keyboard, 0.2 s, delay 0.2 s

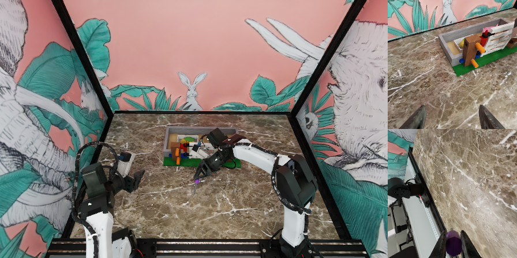R 19 759 359, -69 65 -33, 47 74 49, 19. L -227 689 359, 37 49 79, 90 0 -43, 64. Camera 884, 0 77 64, 100 -1 0

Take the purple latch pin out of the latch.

R> a10 f19 s14 k5 e1 x19
